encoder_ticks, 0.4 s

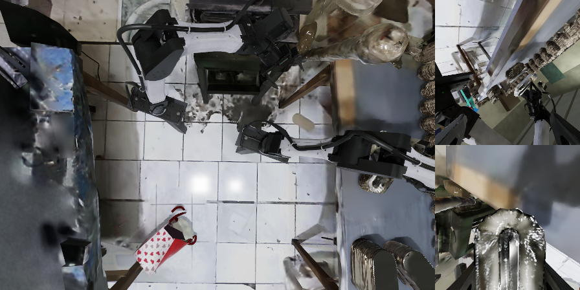R joints -86 114 99 -90 -31 -39, 111 -548 144, 51 25 -83, -62 -56 -55, 67. L joints -48 104 75 -17 43 -102, 219 -192 166, -17 -83 -53, 64 -50 58, 91. Camera -122 -42 860, 7 0 -100, 34 -94 3
1073,3349,3174,1028,1696,1600,67,1496,3228,2897,1852,2537,889,91

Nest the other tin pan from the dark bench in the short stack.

1040,3435,3374,1023,1785,1412,26,1496,3228,2897,1852,2537,889,92
